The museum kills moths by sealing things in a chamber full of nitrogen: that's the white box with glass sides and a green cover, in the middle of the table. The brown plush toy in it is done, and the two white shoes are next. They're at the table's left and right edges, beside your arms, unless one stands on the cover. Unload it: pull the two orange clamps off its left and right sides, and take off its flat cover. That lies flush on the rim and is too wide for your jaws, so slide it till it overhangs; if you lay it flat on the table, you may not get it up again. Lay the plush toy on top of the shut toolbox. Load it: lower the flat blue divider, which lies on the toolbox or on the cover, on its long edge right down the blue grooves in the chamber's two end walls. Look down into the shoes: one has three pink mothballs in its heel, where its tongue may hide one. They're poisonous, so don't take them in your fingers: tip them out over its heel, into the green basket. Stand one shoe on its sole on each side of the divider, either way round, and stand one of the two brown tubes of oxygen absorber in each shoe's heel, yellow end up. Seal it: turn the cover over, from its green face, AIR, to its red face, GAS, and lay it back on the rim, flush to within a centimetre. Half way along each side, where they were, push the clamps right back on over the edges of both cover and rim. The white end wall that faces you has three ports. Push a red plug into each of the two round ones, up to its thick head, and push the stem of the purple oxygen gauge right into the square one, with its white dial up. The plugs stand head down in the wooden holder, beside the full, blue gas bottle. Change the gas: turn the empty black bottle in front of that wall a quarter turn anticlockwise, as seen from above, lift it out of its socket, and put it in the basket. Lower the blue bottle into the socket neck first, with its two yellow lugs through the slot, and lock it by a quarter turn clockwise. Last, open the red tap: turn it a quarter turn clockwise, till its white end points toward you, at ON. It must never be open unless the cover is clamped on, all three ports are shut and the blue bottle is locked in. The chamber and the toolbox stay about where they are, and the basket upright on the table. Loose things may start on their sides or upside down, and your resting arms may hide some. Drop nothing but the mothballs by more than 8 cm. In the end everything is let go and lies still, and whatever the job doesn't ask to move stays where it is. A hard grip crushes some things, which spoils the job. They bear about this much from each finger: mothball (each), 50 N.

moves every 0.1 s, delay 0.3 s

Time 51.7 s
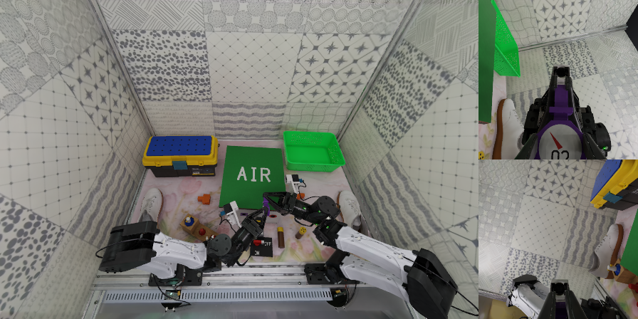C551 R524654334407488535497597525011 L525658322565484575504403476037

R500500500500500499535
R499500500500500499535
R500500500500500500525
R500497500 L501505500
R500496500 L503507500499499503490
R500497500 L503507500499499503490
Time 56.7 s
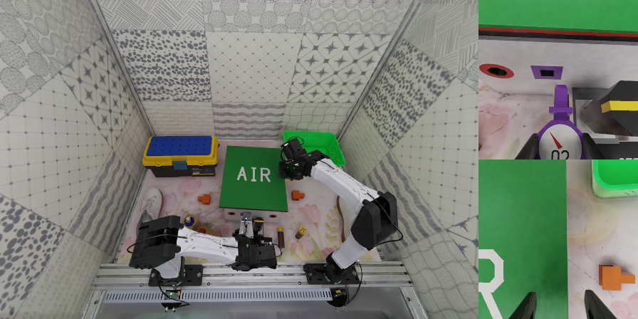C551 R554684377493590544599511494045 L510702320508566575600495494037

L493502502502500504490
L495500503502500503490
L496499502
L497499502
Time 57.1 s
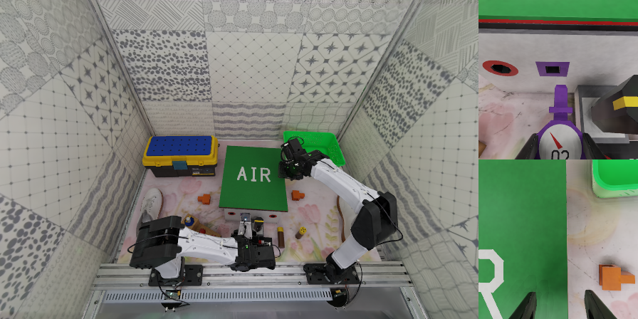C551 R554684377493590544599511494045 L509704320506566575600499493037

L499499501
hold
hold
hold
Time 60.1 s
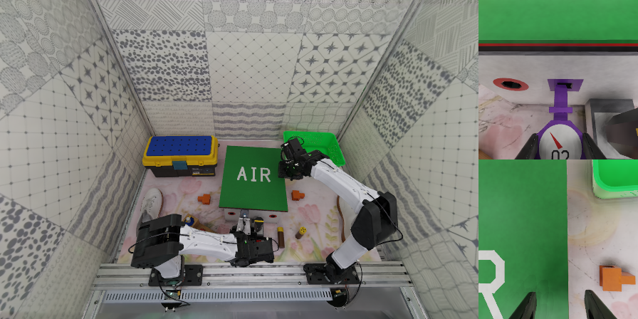C551 R554684377493589544599511494045 L506704324502564577600503495037

L503499500500500498490
L505498499500500497490
L505499500500500497490
L504500501501500497490
L502500501
L501499501
L501496501
L502493501
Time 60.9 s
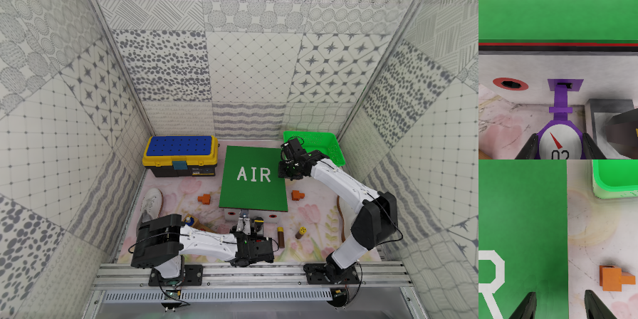C551 R554684377493589544599511494045 L506704324502563577600502496037

L503493501
L505492501
L507492501
L508493501
L508495501
L508496501
L507497501
L505498501
L504496502
L504495503
L505495505
L505495507
L505495507
L505495507
L500500500500500500490
hold
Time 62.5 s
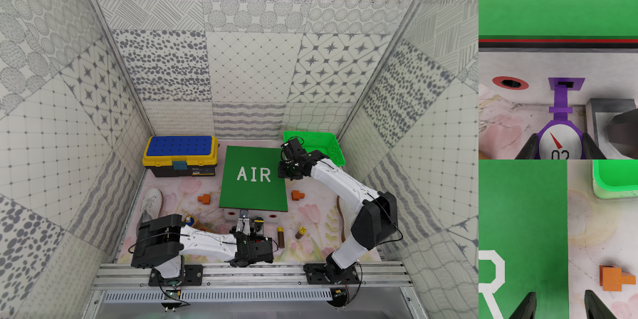C551 R554684377493589544599511494045 L506705324502563577600502496037

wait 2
L502499499
L503499498499500498490
L503499495
L503498492
L504498493
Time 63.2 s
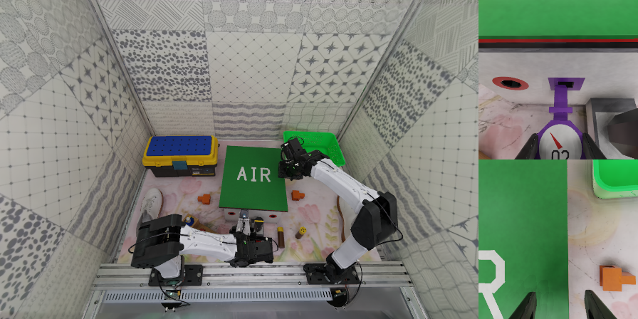C551 R554684377493589544599511494045 L506705324502563577600502496037

L504498494
L505498496
L505498496
L506498496
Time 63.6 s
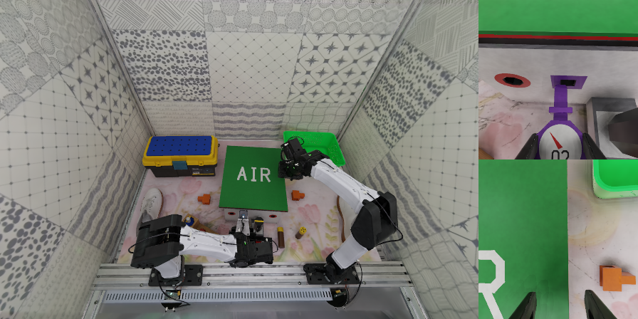C551 R554684377493589544599511494045 L505705324502564577600501497037

L506498496
L506498496
L505498497
L504498498
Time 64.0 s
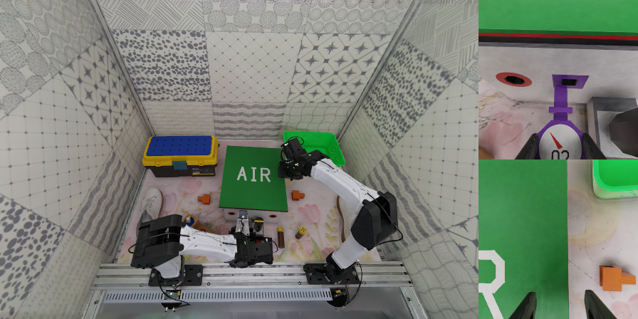C551 R554684377493589544599511494045 L505705324502564577600501497037

L502499499
hold
hold
hold
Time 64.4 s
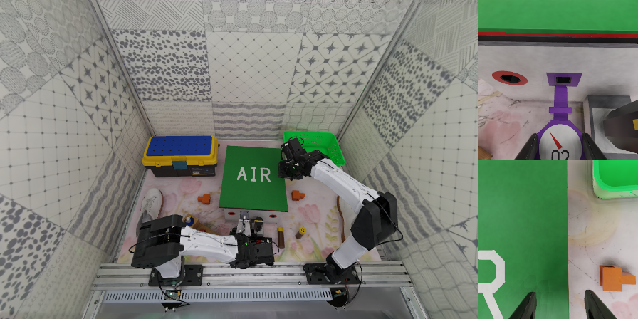C551 R554684377493589544599511494045 L507704323503564577600501496037

L501500501
L502500503500502500490
L502500504
L501501504
L501501504
L499501505
L498502505
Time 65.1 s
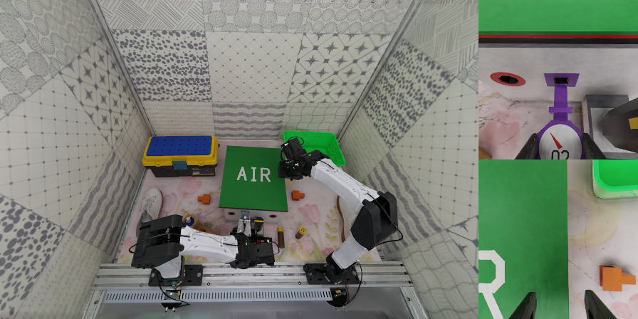C551 R554684377493589544599511494045 L507704323503563577600501495037

L498502505
L498502504
L497502504
L497502504
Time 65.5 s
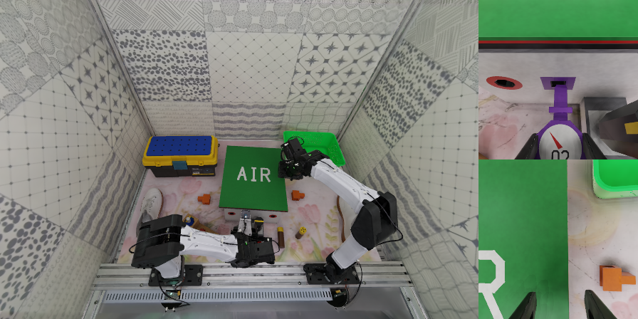C551 R554684377493589544599511494045 L508704324504563577600501494037

L497502505
L497502506
L500500500500500500490
L500500500
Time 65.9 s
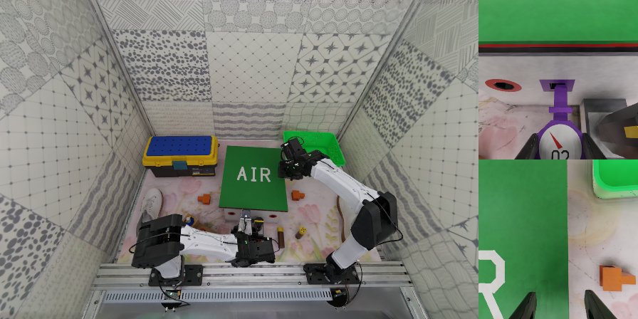C551 R554684377493589544599511494045 L508704324504563577600502494037

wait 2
L498500501
L497501500500498498490
L496502501
L497503502
L496502503
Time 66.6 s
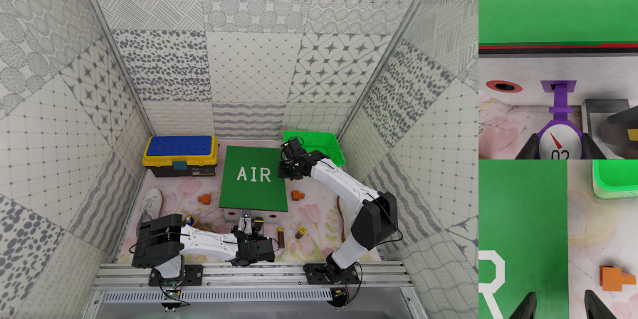C551 R554684377493589544599511494045 L507704325503564577600502494037

L494501502
L494500502
L494498501
L496498501
L497497501
L499498501
L500498501
L500500501
L500501501
L499502502
L497503502
L497501503
L497500503
L497500505
L497500506
L497500506
L498500504
L498500502
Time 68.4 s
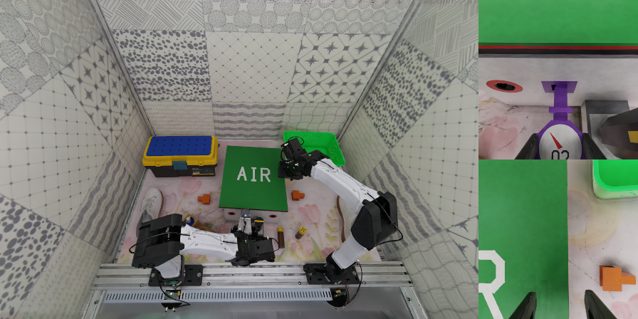C551 R554684377493589544599511494045 L507704325503563577600501495037

L498500502
L498500502
L498500502
L498500501
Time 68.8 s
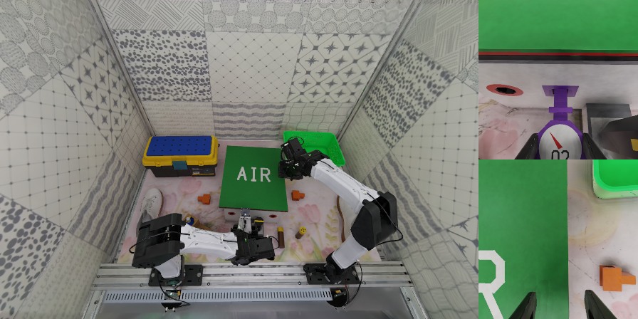C551 R554684377493589544599511494045 L507704326503563577600501495037

L498501500
L498500500
hold
hold
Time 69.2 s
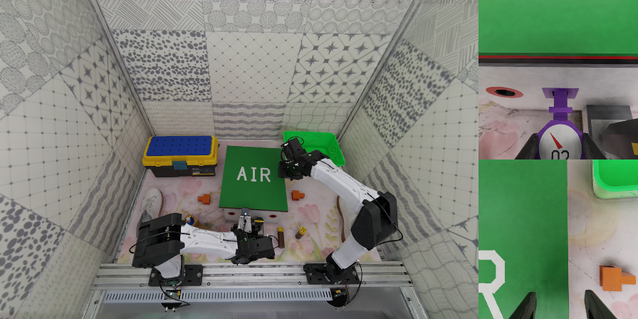C551 R554684377493589544599511494045 L507704326503563577600502495037

hold
hold
hold
hold
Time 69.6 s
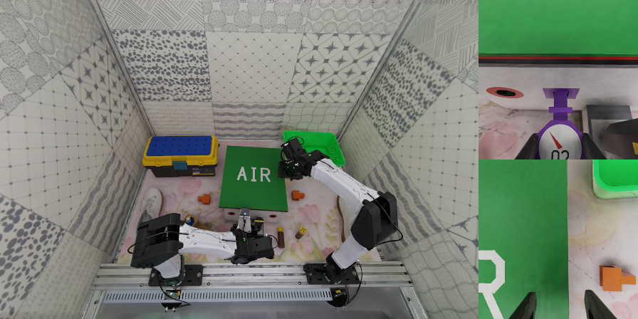C551 R554684377493589544599511494045 L507704326503563577600501495037

hold
L500500501
L501500503499501500490
L501499505
L501499506
L501500506
L501500506
L500500506501500501490
L500500505
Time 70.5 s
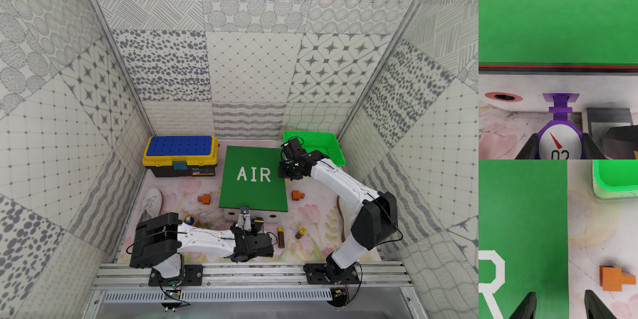C551 R554684377493589544599511494045 L507704328504564576600500494037

L500498506502499500490
L500497508503498500490
L500496509504498500490
L499494509505497500490
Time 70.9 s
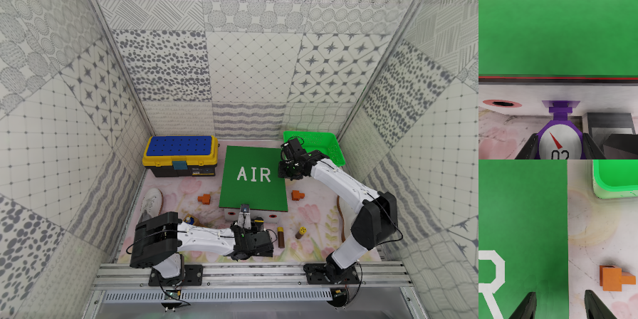C551 R554684377493589544599511494045 L507704329504564576600501494037

L499494508505498500490
L499494508505498500490
L499494508505498500490
L499494507505497500490
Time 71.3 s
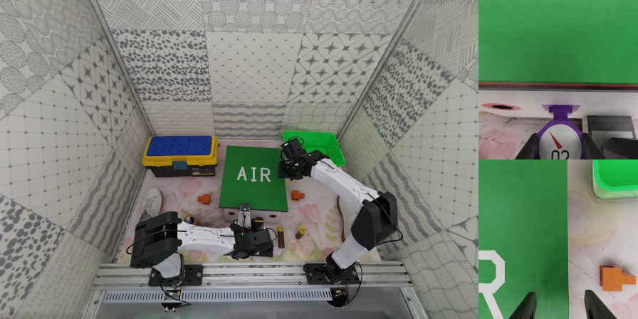C551 R554684377493589544599511494045 L507704330504565576600500495037

L499494507505497499490
L499494508505497499490
L499494507505497499490
L499495507505497499490
R500503500 L499495507505498499490
R500506501 L499495507505498500490
R500506501 L499495507505498499490
R500509500 L499495507504498499490
R500512500 L499495507504498499490
R501513499 L499495507504498500490
R500512500 L500495507504498500490
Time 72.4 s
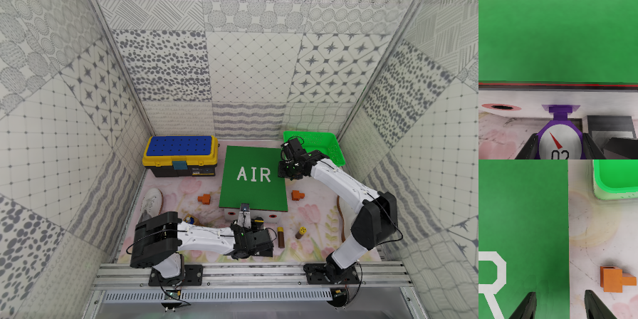C551 R553683378492589545599511494045 L507704330504564576600500495037

R500511500 L499495507504498500490
R500511500 L499495507504498500490
R501512499 L500495507504498499490
R501512499 L500495507504498500490
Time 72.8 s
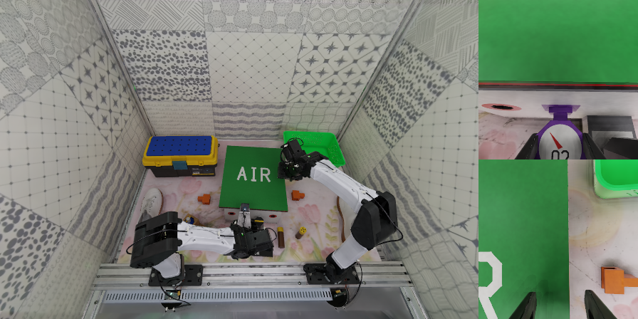C551 R553685378492589545599511494045 L507704330504564576600500495037

R501512499 L499495507504498500490
R500510500 L500495507504498499490
R500511500 L500495507504498499490
R501511499 L499495507504498500490
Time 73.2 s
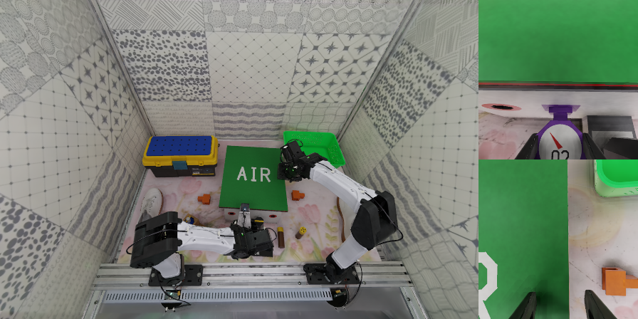C551 R553687378493589545599511494045 L507704330504564576600500495037

R501512499 L500495507504498500490
R500500500500500500500 L500495507504498499490
R500500500 L499495507504498500490
L499495507504498500490
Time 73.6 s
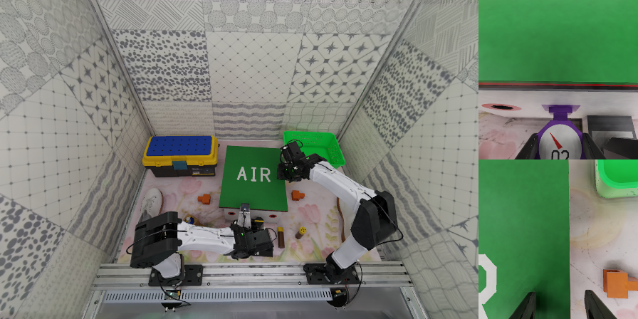C551 R553688378492589546599512494045 L507704330504564576600500495037

L500495507504498500490
R496502497498500499500 L499495507504498500514
R492503495497499499500 L500495507504498499511
R480502497 L500495507504498500509
R470502499498499501500 L503499499
R467502500 L504503493498503501500
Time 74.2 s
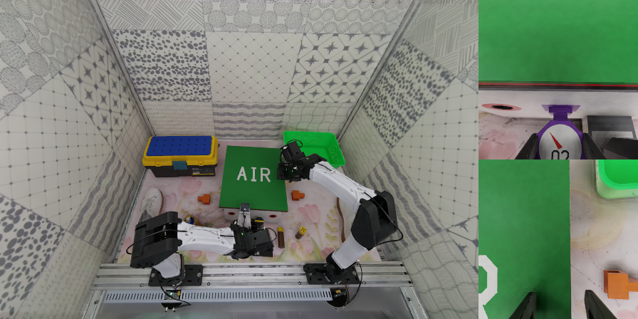C551 R552688378492589545599512495045 L506702332502562579600500498048

R469502500 L504505491496503501500
R477502499 L504506490495503501500
R486502499 L503506489495503501500
R493502499 L503507489494503501500
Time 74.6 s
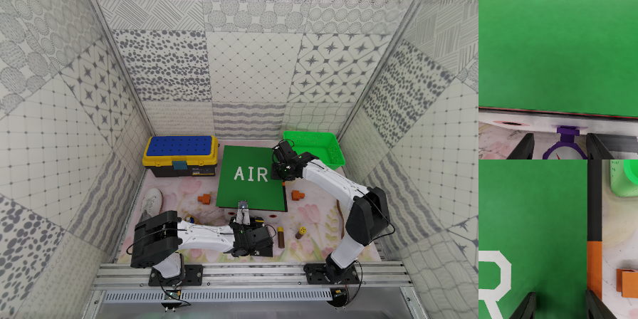C551 R544687378492589544599511496045 L506701333501559581600500499047

R494502499 L503507488494503501500
R495502499 L503501484494503500500
R495502499 L503496480494502500500
R495502499 L499482476493501500500
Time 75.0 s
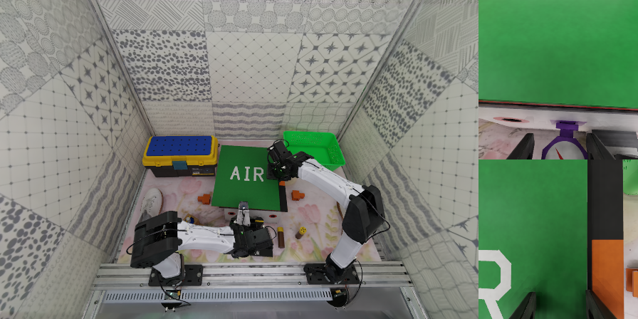C551 R542688378492589544599511495045 L506701332501559580600501498047

R495502499 L493470476492500499500
R496502500 L491475481493499499500
R497502500 L477479489489497501500
R497502500 L467487496486496504500
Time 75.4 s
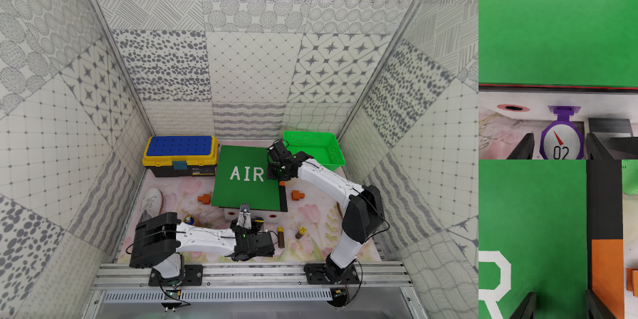C551 R542688378492589544599511495045 L507698329502560580600502496047

R498501500 L460486499482495505500
R498501500 L467488499484497503500
R498501500 L469490500483499503500
R498501500 L468493502482500503500
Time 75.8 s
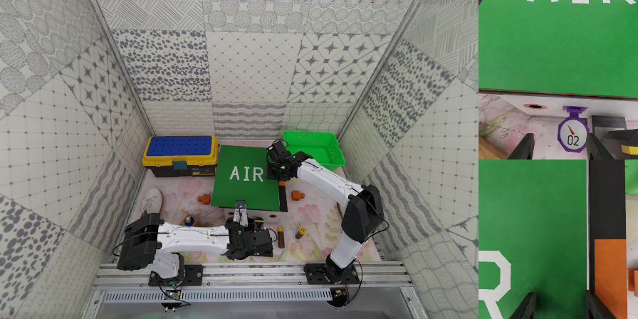C551 R541688378492589544599511495045 L501690328499564577600501500047

R498501500 L465491506481500502500
L475492502483501500500
L478493503484504499500
L478496507484505498500
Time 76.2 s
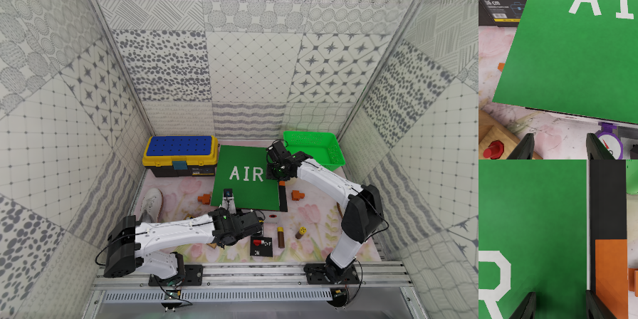C551 R541688378492589544599511495045 L489684333492571570600503508047

L475494512483504496500
L484494508486505495500
L489493509488508494500
L489495511489509493500
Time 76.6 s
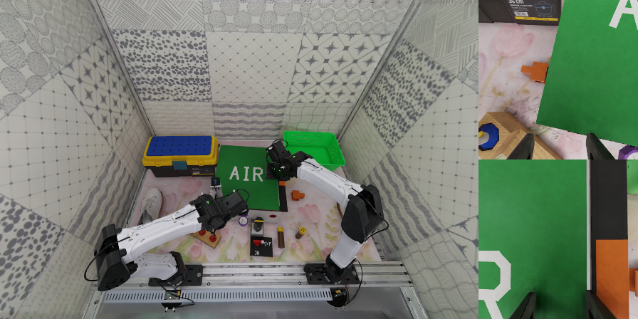C551 R541688378492589544599512495045 L476681339487578561599505515047

L483493518490508491500
L492491515493508490500
L497490517496510489500
L497490520497511488500
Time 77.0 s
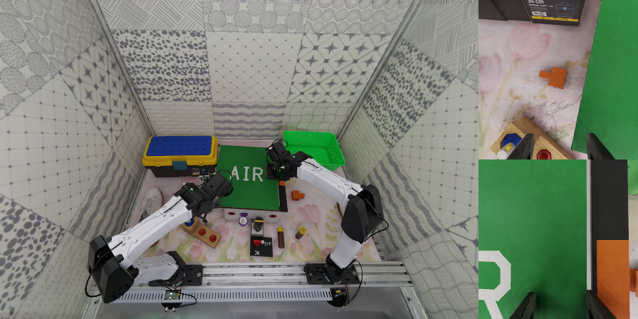C551 R541688378492589544599512495045 L465679345486584553598506518047

L491489527498510488500
L497490524499509489500
L500492526501511489500
L498493528502511489500
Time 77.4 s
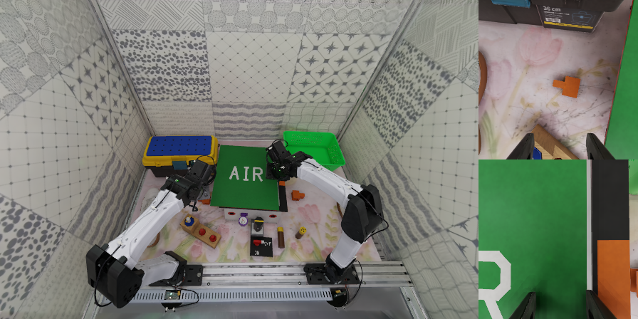C551 R541688378491589544599512495045 L456677352489586549598502518047

L491490533504510489500
L497489529505510490500
L499488531507511490500
L496488533508511490500
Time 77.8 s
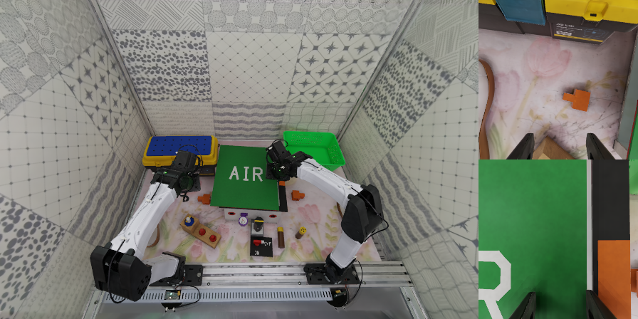C551 R541688378491589544599512495045 L447677359492587548598499518047

L490487539509510490500
L495488534509509491500
L496487535510510492500
L495486536511511493500
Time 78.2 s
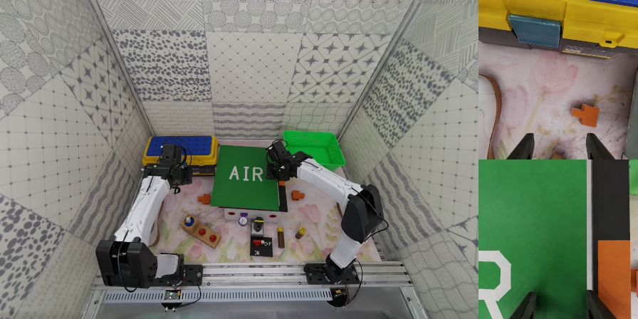C551 R541688378491589544599512495045 L439676367495586551599496517047

L489485541512510493500
L492486536511509493500
L493485536511510494500
L491485537512510494500
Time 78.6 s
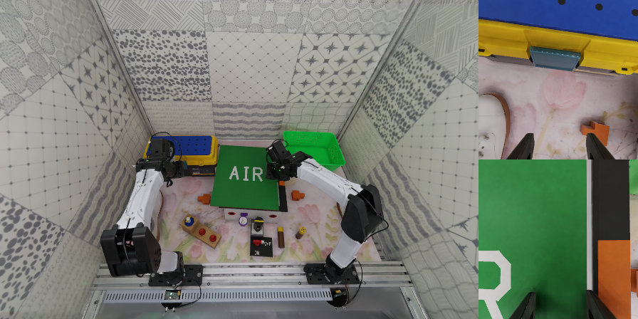C551 R541688378491589544599512495045 L432675373497584554599494515047

L486484542513509495500
L490486536511509495500
L491486536511509496500
L490486538511509496500
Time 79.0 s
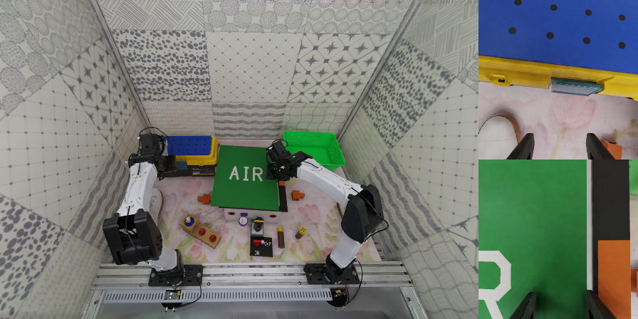C551 R541688378491589544599512495045 L422675383498581559599493514047

L484486541512509496500
L489488536511508496500
L489489535510509496500
L489488536509509496500
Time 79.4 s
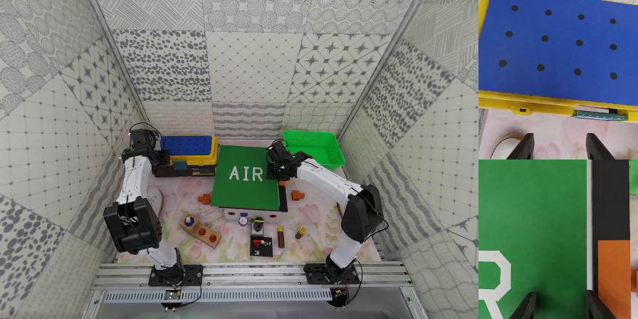C551 R541688378491589544599512495045 L413674391498578562599493512047

L484487540509509496500
L488490533508508496500
L493494528506508495500
L498495524505509494500
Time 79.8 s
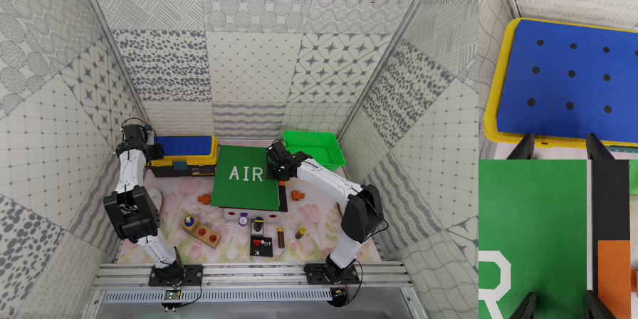C551 R541688378491589544599512495045 L404673400497575566599494512047

L499494524505509494500
L500496521504508494500
L504498517504508494500
L507498515504508494500
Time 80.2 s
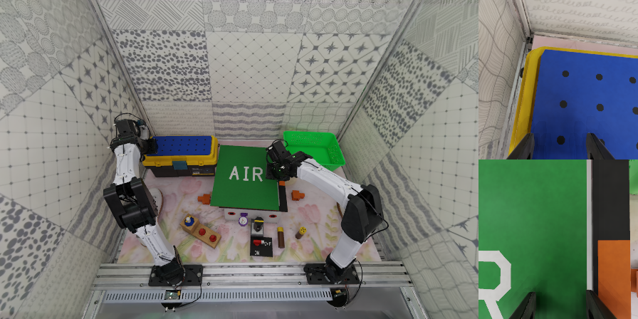C551 R541688378491589544599512495045 L397672407496574567599495511047

L508498514504508493500
L507497514504507493500
L506497515504507494500
L507498514503507494500
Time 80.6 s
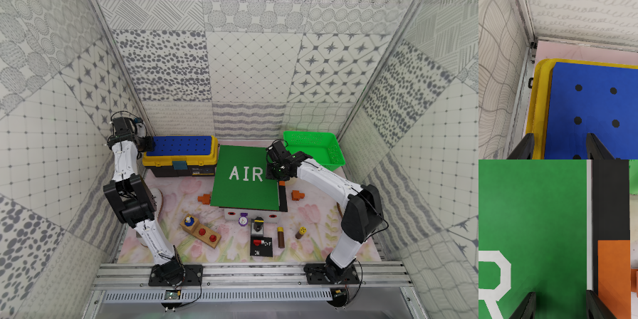C551 R541688378491589544599512495045 L394673409497574567599495510047

L509498513503507494500
L511498510503507494500
L513498508504507493500
L513498508504507494500
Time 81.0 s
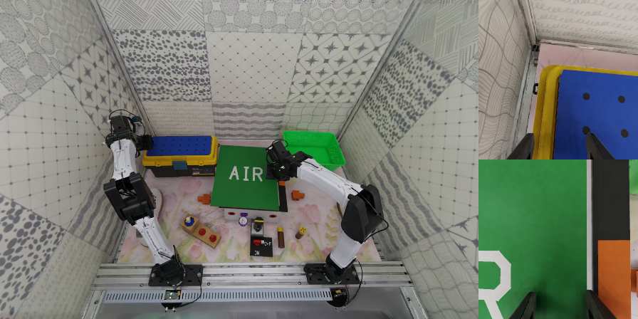C551 R541688378491589544599512495045 L392672411497574568599495510047

L513497509504507494500
L513497509504507494500
L512497508504506494500
L510498506503505495500
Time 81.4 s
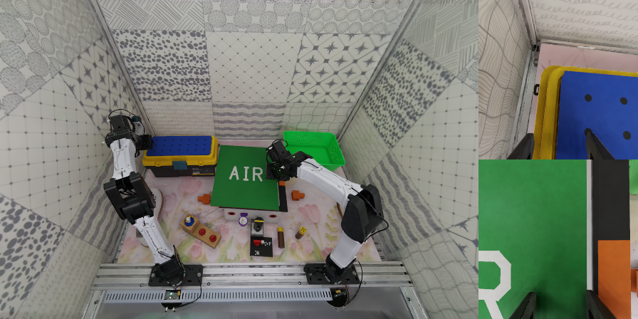C551 R541688378491589544599512495045 L392673411497574567599494510047

L508497504503504496500
L505498503502503498500
L502498502
L500498502
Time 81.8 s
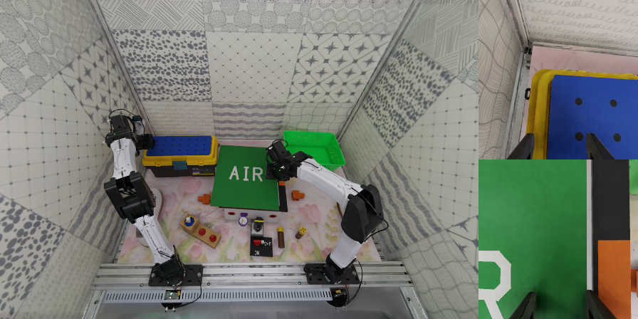C551 R541688378491589544599512495045 L394673413504572569599490505047

L499499501
hold
hold
hold
